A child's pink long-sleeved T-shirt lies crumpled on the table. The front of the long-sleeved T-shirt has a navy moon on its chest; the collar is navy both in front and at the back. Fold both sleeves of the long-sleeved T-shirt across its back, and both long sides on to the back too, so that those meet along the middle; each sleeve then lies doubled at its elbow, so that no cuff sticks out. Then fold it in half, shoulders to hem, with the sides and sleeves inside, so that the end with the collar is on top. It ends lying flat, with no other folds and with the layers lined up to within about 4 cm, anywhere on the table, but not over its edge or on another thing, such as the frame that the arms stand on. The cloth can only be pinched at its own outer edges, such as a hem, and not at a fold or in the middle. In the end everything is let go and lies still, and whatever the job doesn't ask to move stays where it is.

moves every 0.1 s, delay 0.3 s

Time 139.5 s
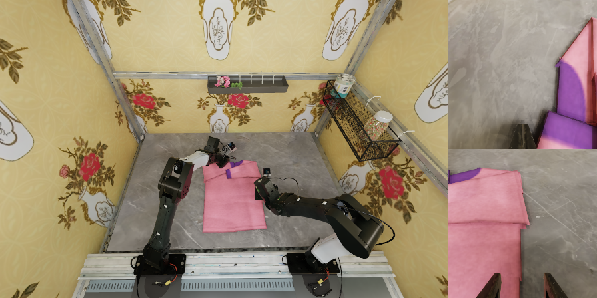C550 R543709361500566576600498501040 L502719408557571540552506415000

L494464504
L483466494496495501514
L471468485495490502507
L466472482495487502505
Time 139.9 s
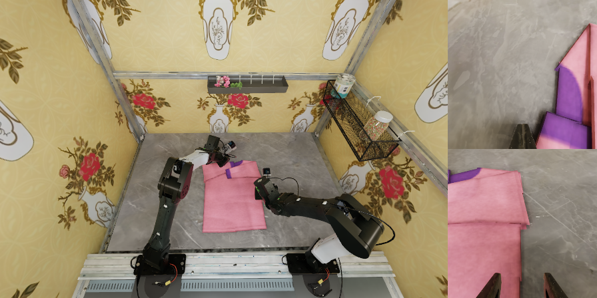C550 R543709361500566576600498501040 L503715409557572540552505415000

L462479480494483503500
L460486480494481503505
L462492481494482503500
L460491482495481503507
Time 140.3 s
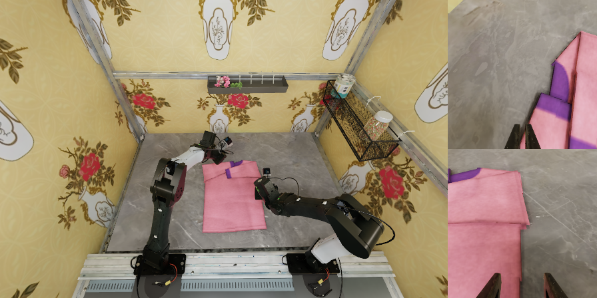C550 R543709361500566576600498501040 L495705405553573543560504420005

L459490483496479502505
L462491483497481502500
L461491484498480501506
L459492484499479501506
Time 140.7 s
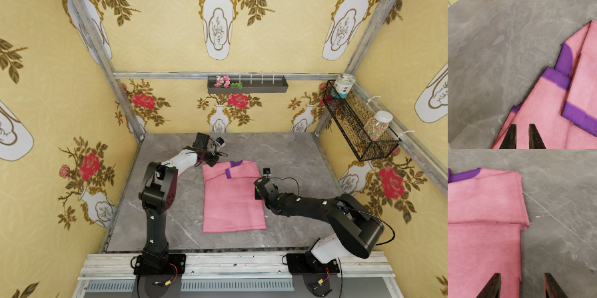C550 R543709361500566576600498501040 L485703398545577546571502429013

L463495486499481501500
L461495486501480501505
L461495487502479500505
L463497487502481500500
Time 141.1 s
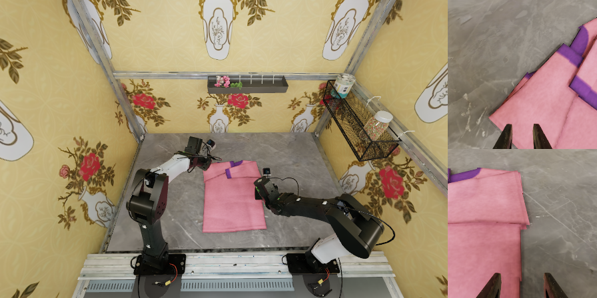C550 R543709361500566576600498501040 L472701390533579551583501445020

L462496488503480500505
L461496488504479500505
L464497488504481500500
L462497487505480499506
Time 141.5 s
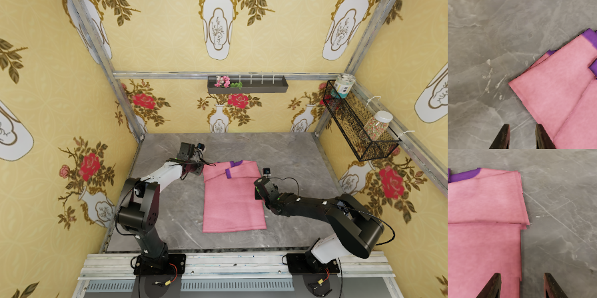C550 R543709361500566576600498501040 L461700384524579557592501460027

L463497489505481499506
L464499488505482499500
L474497495504486499500
L479498497505488499505
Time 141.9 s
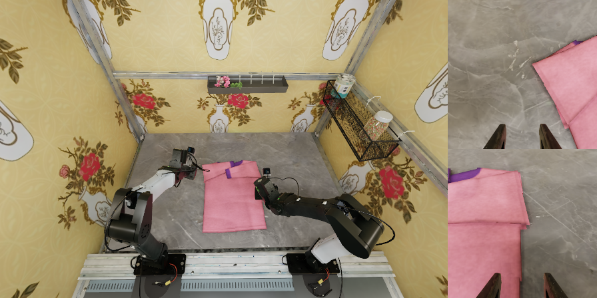C550 R543709361500566576600498501040 L452701378515578561597501474033

L481499497504490499505
L480501495504490500500
L481499496504490500500
L485498498504492500500
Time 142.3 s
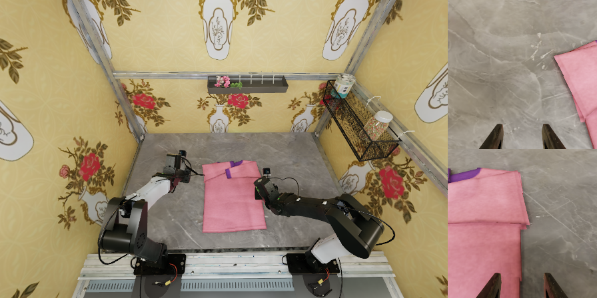C550 R543709361500566576600498501040 L444702374508576565599500487039

L486498499503492500500
L487498499503493500500
L487499499503493500500
L486500497503493500500
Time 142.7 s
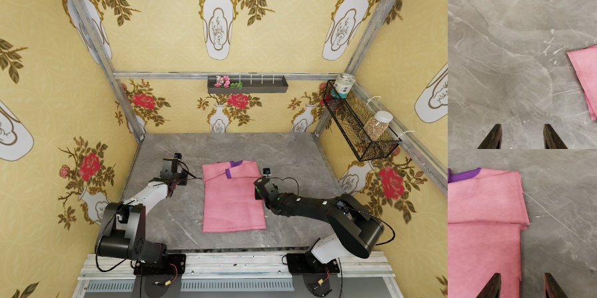C550 R543709361500566576600498501040 L441702373505574567600500493039

L488499499502494500500
L491498501502495501500
L494497502502496501500
L495497502502497501500
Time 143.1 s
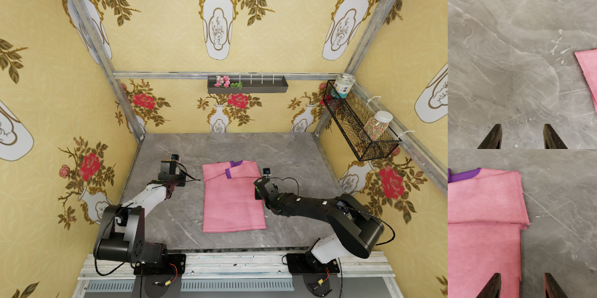C550 R543709361500566576600498501040 L438703371503574568600500497039

L496498502
L496498501
L496499501
L497500500
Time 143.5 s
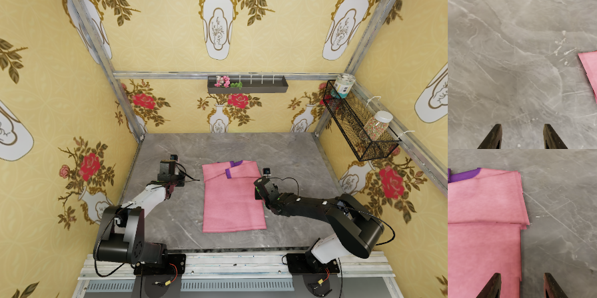C550 R543709361500566576600498501040 L437702371501573568600500498039

hold
hold
hold
hold
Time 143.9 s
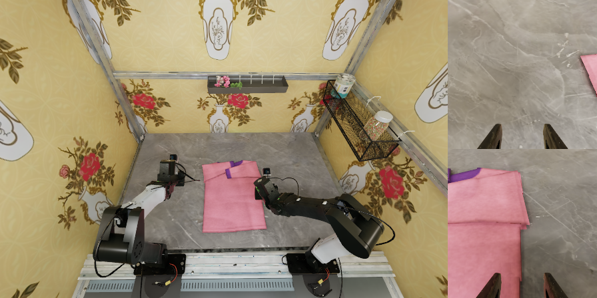C550 R543709361500566576600498501040 L436702372500572569600500500039

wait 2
R499507506500499500500
R497512511
R497515514
R496510515
R497504516503499503500
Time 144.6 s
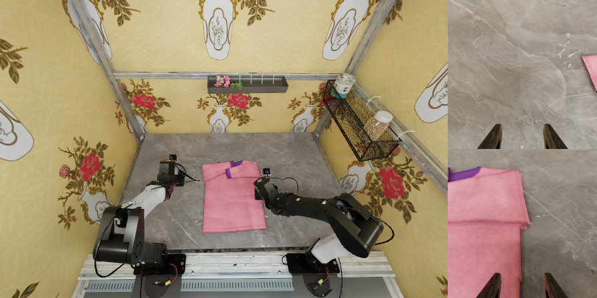C550 R542711362500567575600497502040 L436702372499572569600500501039

R497502515503499503500
R497499511503499502500
R498501508503499502500
R499502506
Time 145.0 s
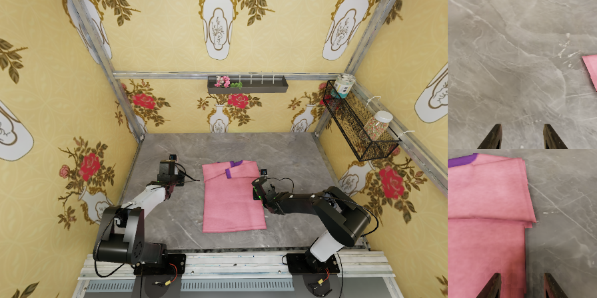C550 R542716364499567574600498503040 L436702372499572569600500501039

R500505505
R502506503
R503505502501500500495
R504504501500500500495
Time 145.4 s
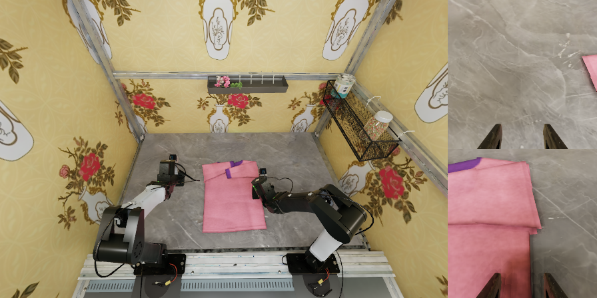C550 R540716366498566575600499504040 L436702372499572569600500501039

R505504500500500499492
R505505500500500499495
R506505500500501499492
R506505500500501499494
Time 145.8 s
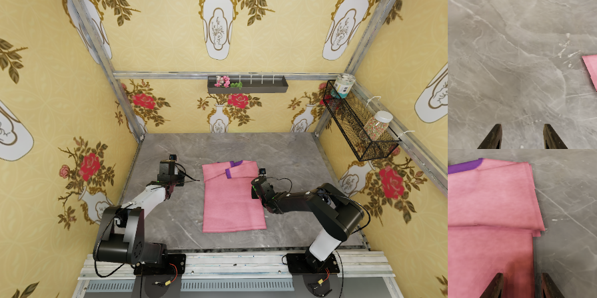C550 R540717366497566575600499504034 L436702372499572569600500501039

R506504500500501500490
R506503500500501500493
R506503500
R505503500
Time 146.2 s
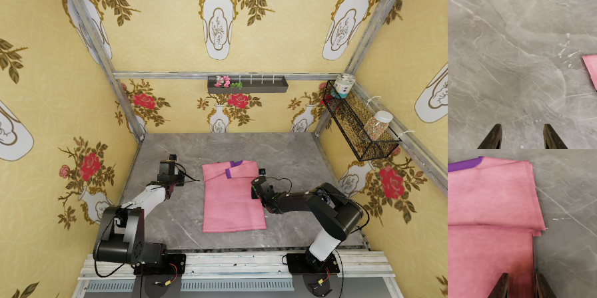C550 R540718366497566575600499505022 L436702372499572569600500501039

R505503499
R503503498
R502502498500500499481
R501501499500499499481
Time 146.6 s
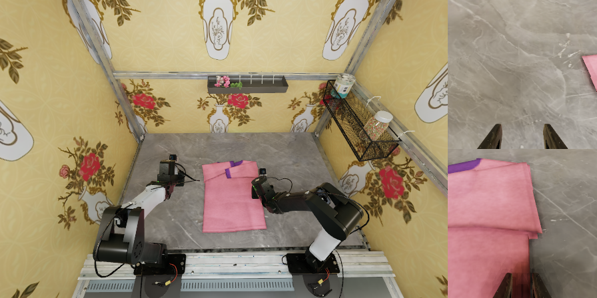C550 R540717367497565576600500504019 L436702372499572569600500501039

R500501499500499499490
R500501500500500499490
R500501500500500500490
hold
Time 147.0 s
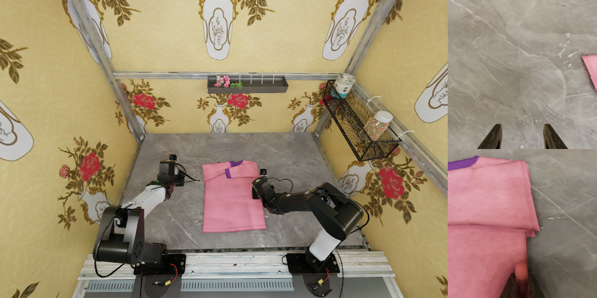C550 R541718366497565576600499504011 L436702372499572569600500501039

hold
hold
hold
R505486499499500494490
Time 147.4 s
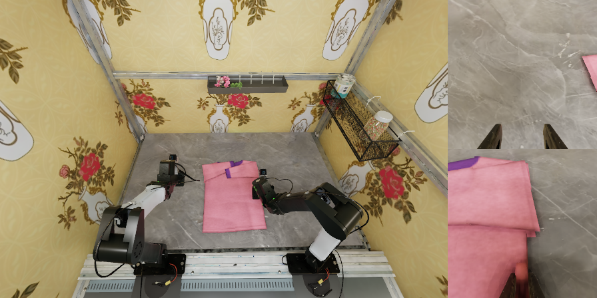C550 R541718367497565576600499504011 L436702372499572569600500501039

R509472499500500487490
R510466500500500485490
R506456502502501482490
R502454502502501478490
R493453499502501474490
R489451497502502472490
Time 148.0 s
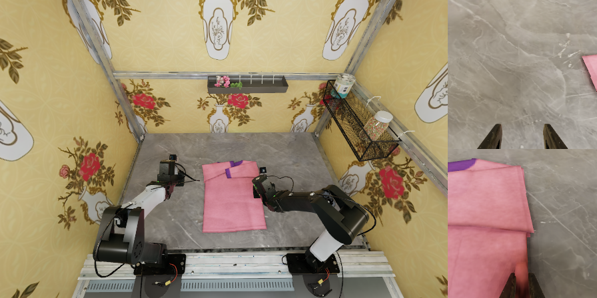C550 R543712367504566575599489505011 L436702372499572569600500501039

R482457496502503476490
R480468495501504479490
R480477493500504482490
R477485493500505482490
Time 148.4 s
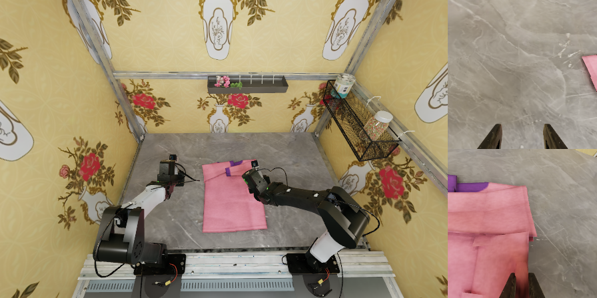C550 R534698368514562577595469507011 L436702372499572569600500501039

R472489494502505483490
R471493495503505483490
R473501494503504485490
R475505495503504487490
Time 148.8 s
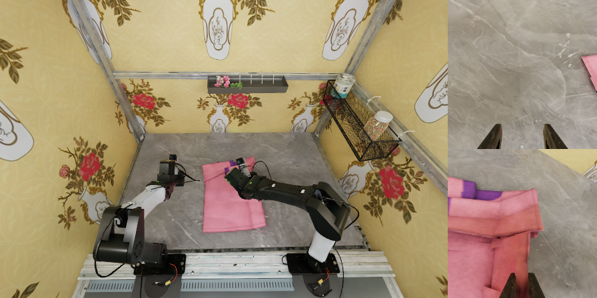C550 R522695367524560576589455508011 L436702372499572569600500501039

R477507496504504490490
R482515497504504490490
R488522497505503490490
R493525498505503490490
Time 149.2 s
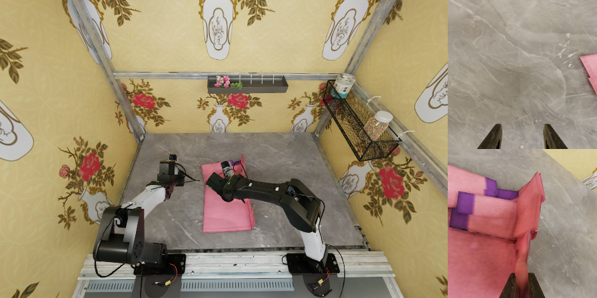C550 R512699366530558576583445508011 L436702372499572569600500501039

R497513498505502492530
R498499499505502496530
R499490499504501499522
R499487500504501499500
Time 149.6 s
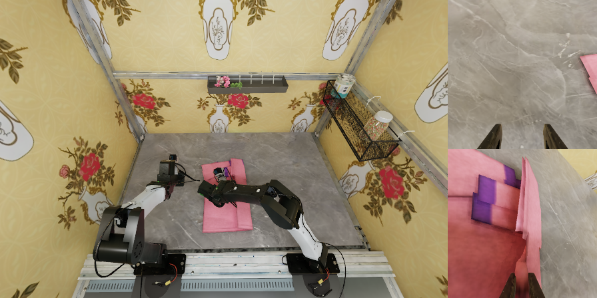C550 R507710366537554575578438507015 L436702372499572569600500501039

R500488500504501499500
R500488500504501499500
R500489500504501498500
R500492500
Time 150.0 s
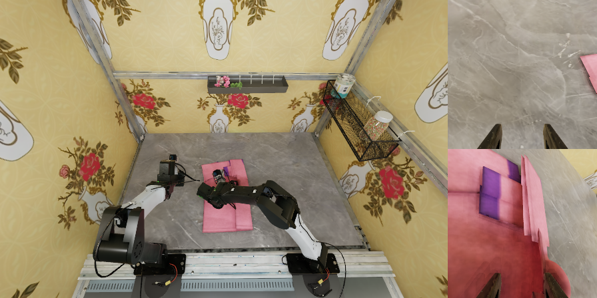C550 R507711365538553576577437506040 L436702372499572569600500501040

R490494500501500504500
R481498499500500509500
R478492499499500517500
R479487498498500522500
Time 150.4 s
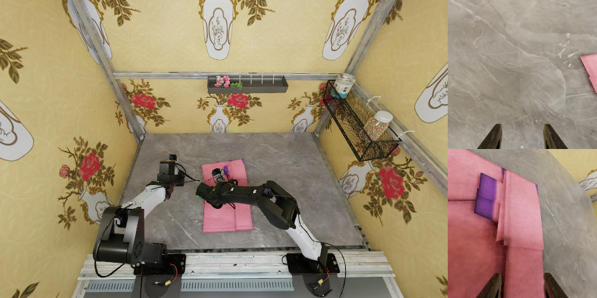C550 R506708366539551577577436503040 L436702372499572569600500501040

R497483500493496519500
R512471504490493516500
R516469505490492512500
R523478511489489511500
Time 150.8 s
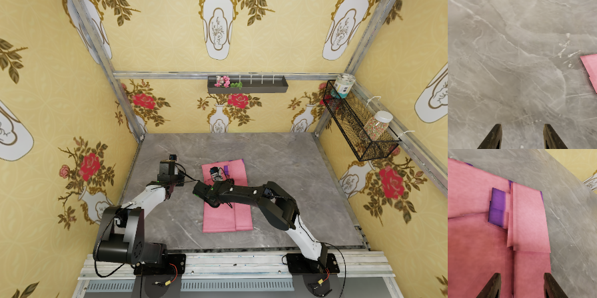C550 R501706365532555578584446503040 L436702372499572569600500501040

R528495511486485509500
R526506507486484506500
R524504510487481508500
R520500511488479511500
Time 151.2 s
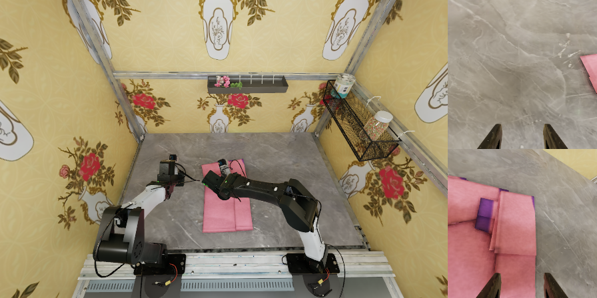C550 R512697367523564574588454512040 L436702372499572569600500501040

R517499508489479511500
R517496510491479512500 L513497494
R515496510492477512500 L527495487501499500500
R515498507492477512500 L534494483502499500500
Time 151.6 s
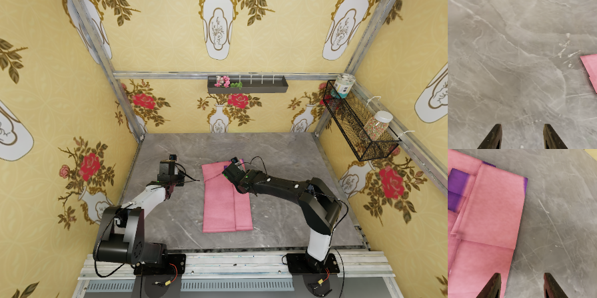C550 R524699369515573566587458525040 L436702372499572569600500501040

R517497508493476512500 L537498479501497500500
R517495508494475513500 L532502479501495500500
R515495507495475513500 L528504480501493500500
R516494507496475513500 L528509479501493501500
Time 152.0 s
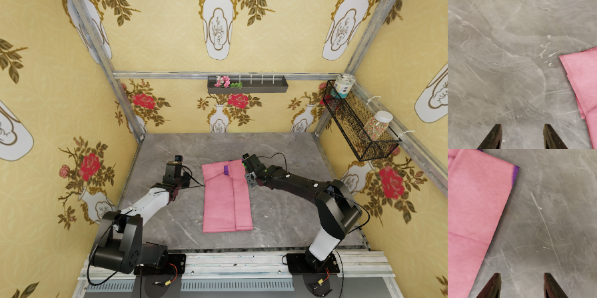C550 R535700372503581559586468540040 L445699369502570572600500497040

R516494506497473514500 L527512480501492501500
R515495505497474514500 L525514481502493501500
R517494503498473514500 L523520483502492501500
R514494502498473514500 L521525486502492501500
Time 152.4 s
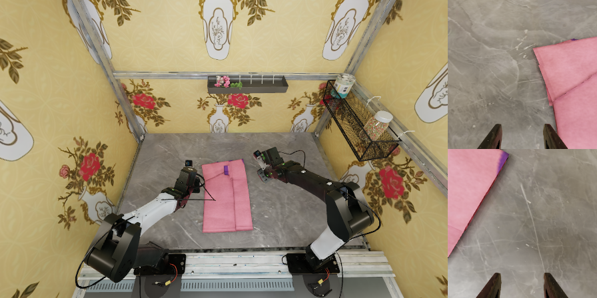C550 R548701376487585551581480555040 L459700362502568573600500497040

R511492504500474514500 L520525489503493501500
R502492504501478513500 L513517493503493500500
R499494502501479513500 L504507499504494500500
R499495501501481512500 L499501502503494500500
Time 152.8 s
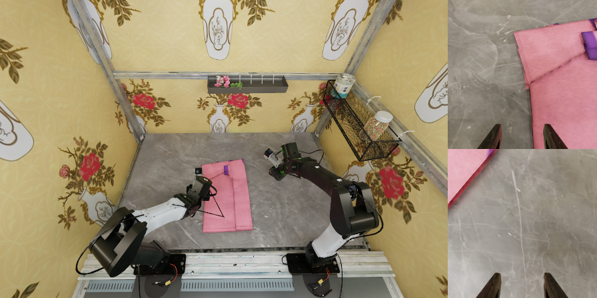C550 R560701379473586543574489567040 L469707356500568573600502499040

R501494503502483512500 L497502502502496500500
R502494503502486511500 L497504500501497501500
R498493502503487510500 L498504500
R496493502503487510500 L498505499
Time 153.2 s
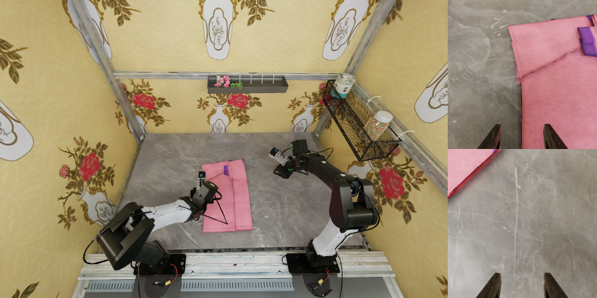C550 R563701379465586538567495574040 L470707355498566575600500502040

R497493502503488510500 L498505499
R498493502503489510500 L499504499
R499494502503490510500 L500502499
R495493501503491509500
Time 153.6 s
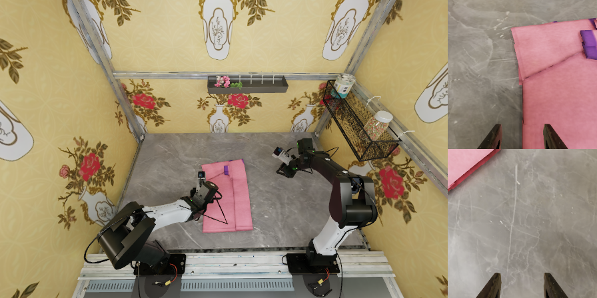C550 R567701380459585534561498579040 L470708355497566575600501504040

R493493502503492509500
R491493501503493508500
R491493502503494508500
R492493502503495508500
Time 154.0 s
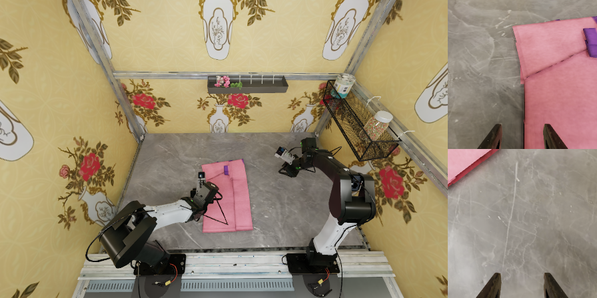C550 R569701380456584532558500581040 L470708355496565576600501505040

R492493502503496508500
R492494502503496507500
R493495502503497506500
R494496502502498504500
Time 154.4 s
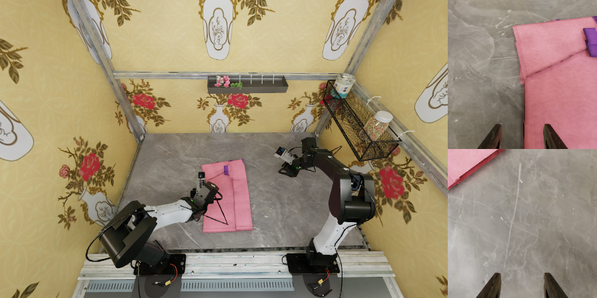C550 R568701380454583531557500582040 L470708355496565576600501504040

R496497502502499503500
R498499501
hold
hold
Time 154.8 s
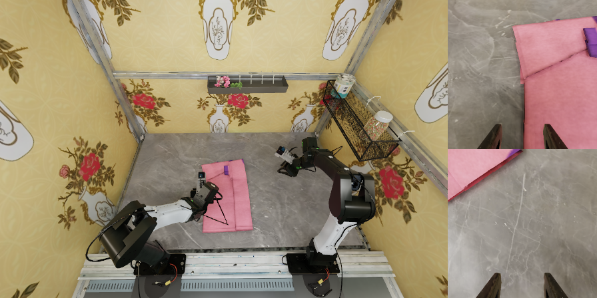C550 R567699381449580531554502584040 L470708355496565576600501504040

R501502498
R501502498
R501502498
R501502498
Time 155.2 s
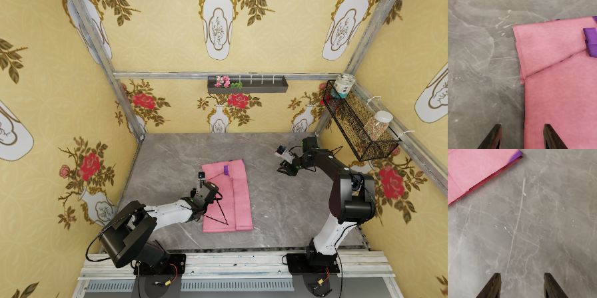C550 R566699381448579532554501584040 L470708355496565576600501504040

R501502498
R501502498
R501502498
hold
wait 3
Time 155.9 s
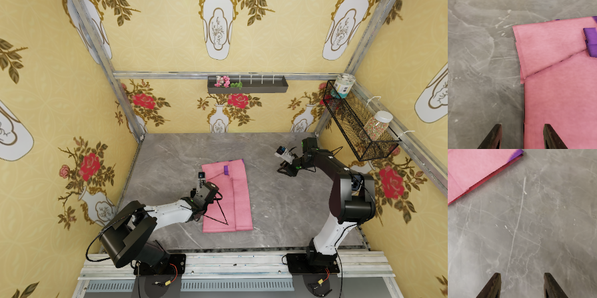C550 R566700381448579532554502584040 L470708355496565576600501504040

L501507508
L501513515500499500500
L502515519
L503509521501498498500
L506501522503499497500
L508496522504500496500
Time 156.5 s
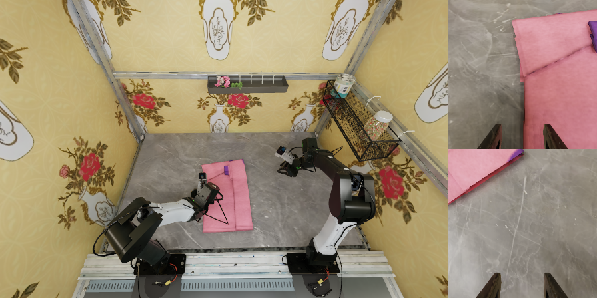C550 R566700381448579532554502584040 L469714356493568573600504505040

L508495520504500497500
L507496515503500497500
L506498512503500497500
L505500510503501497500
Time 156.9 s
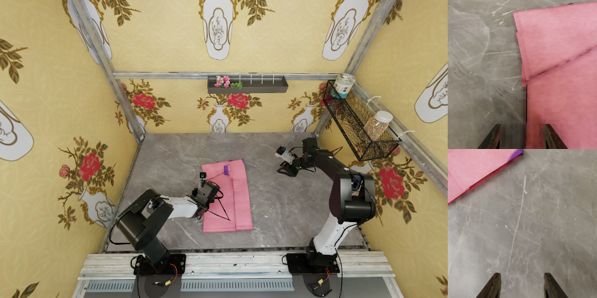C550 R566700381448579532554502584040 L469717360492568573600504507040

L504499509503501498500
L502499507502501498495
L501499505501500499495
L500500504501500499492
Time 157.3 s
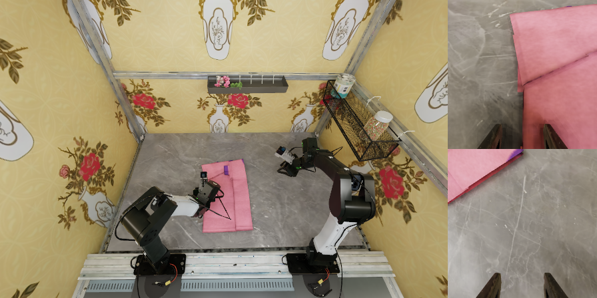C550 R566700381449580532554501584040 L471718362493566575600502507040

L499500504500500499495
L499500503500500499492
L499501503500500500495
L499500503500500500490
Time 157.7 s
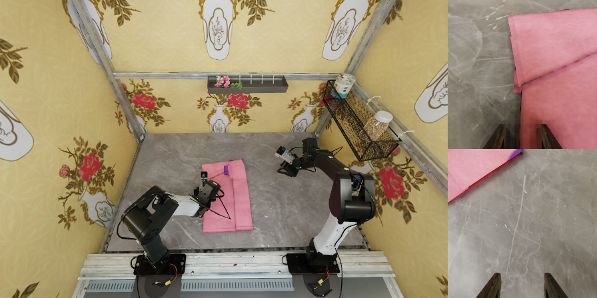C550 R566700381449580532554501584040 L471718362494566575600501507030

L499500502500500500493
L499500502
L499500502
L499500502
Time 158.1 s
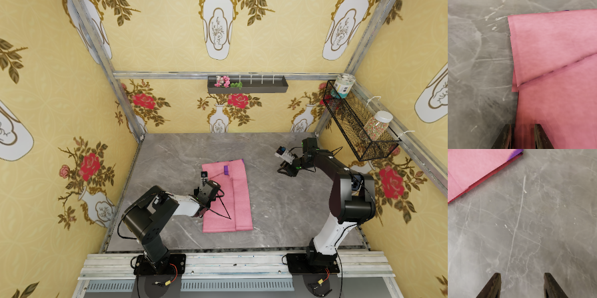C550 R566700381449580532554501584040 L471718363494565575600501507019

hold
L500500501500500500481
L500500501500500500481
L500500500500500500489
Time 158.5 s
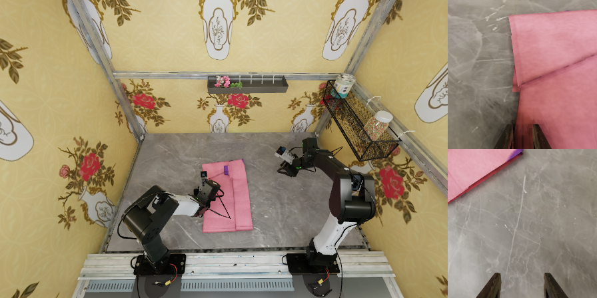C550 R566700381449580532554501584040 L471718363494566575600501507019

L501500500500500500489
L500500500500500500489
hold
hold
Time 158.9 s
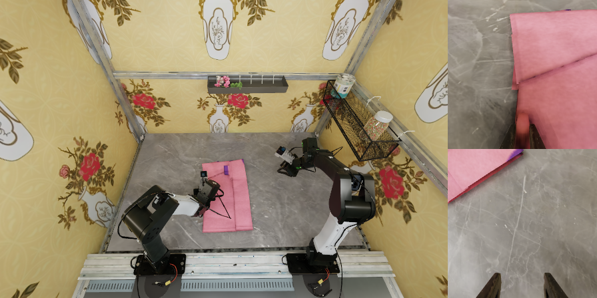C550 R566700381449580532554501584040 L471718363494565575600501507012

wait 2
L496485500499500506490
L492471500499500512490
L490465500499500514490
L493458499500499518490
L496457497500499523490
L504457496499499527490
L509456495499499529490
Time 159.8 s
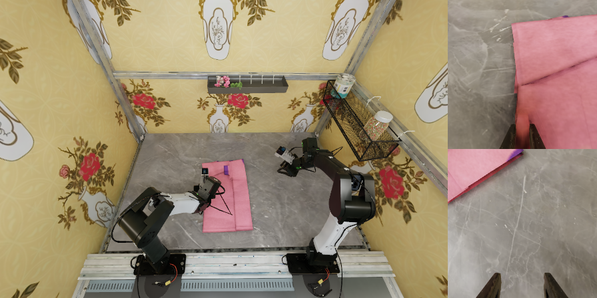C550 R567700381449580532554501584040 L470711364489566574599510506012

L515463494499498526490
L518473493498497523490
L518480491498496519490
L521486492499496518490
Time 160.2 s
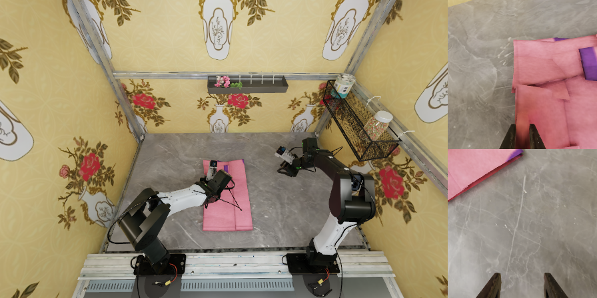C550 R567700381449580532554501584040 L478697366478562575595530503012

L525491494500496518490
L527496494501496519490
L526504494502496517490
L524508494502496514490
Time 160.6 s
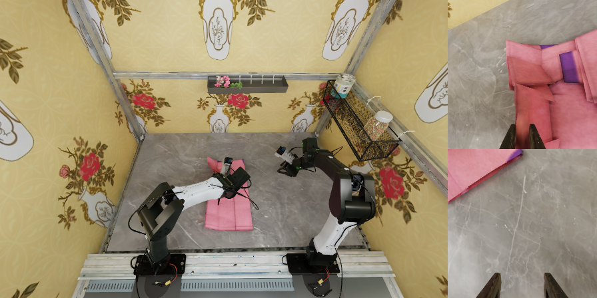C550 R567700381449580532554501584040 L490694366469561573590544501012

L521510495503496512490
L515517496503497511490
L509524495503498512490
L505527495503498512490
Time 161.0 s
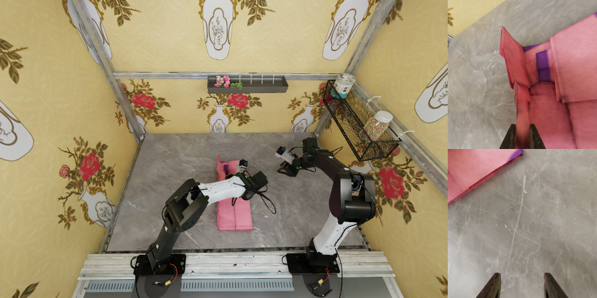C550 R567700381449580532554501584040 L502699366461558572584555502012

L502515497504499509529
L500502497504499505529
L498494497503499502522
L498491497503499502500
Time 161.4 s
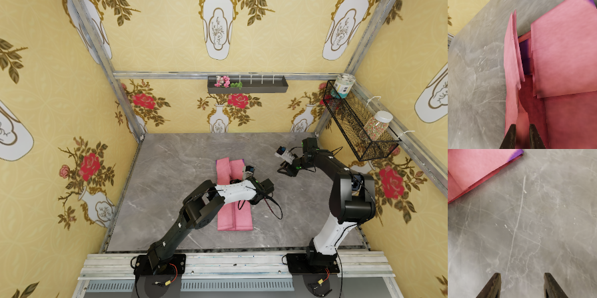C550 R567700381449580532554501584040 L505709366456554571579562502015

L498491497503500502500
L498491498503500503500
L499492498503500502500
L499493498503500502500
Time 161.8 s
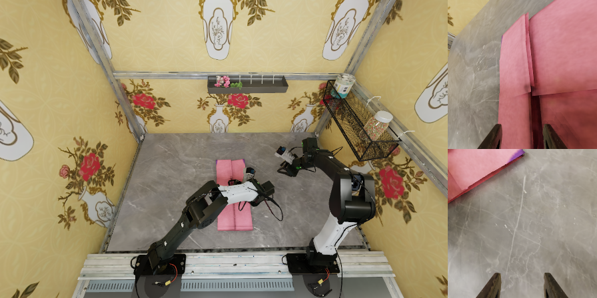C550 R567700381449580532554501584040 L505710365454553571578563503039

L510494500502500496500
L520494501502500490500
L523488502501500483500
L521485500500500478500
